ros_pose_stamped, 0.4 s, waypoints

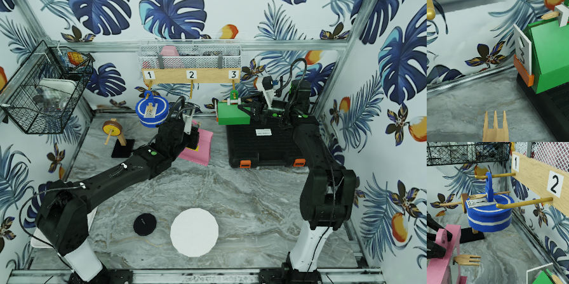R 485 -162 343, 34 94 -8, 94 -34 2, 35. L 454 14 264, 88 -32 -34, -35 -93 -4, 31. Camera -127 -58 898, 63 0 -78, -1 -100 0
right_pose: {position: {x: 0.4849, y: -0.1623, z: 0.3428}, orientation: {x: -0.598, y: -0.427, z: -0.558, w: 0.385}}
right_gripper: {position: 0.0351}
left_pose: {position: {x: 0.4536, y: 0.0143, z: 0.2640}, orientation: {x: 0.803, y: -0.159, z: 0.567, w: 0.086}}
left_gripper: {position: 0.0307}

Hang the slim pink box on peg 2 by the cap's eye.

right_pose: {position: {x: 0.4848, y: -0.1623, z: 0.3430}, orientation: {x: -0.598, y: -0.427, z: -0.559, w: 0.384}}
right_gripper: {position: 0.0363}
left_pose: {position: {x: 0.4897, y: 0.0301, z: 0.2940}, orientation: {x: 0.795, y: -0.008, z: 0.606, w: -0.001}}
left_gripper: {position: 0.0239}
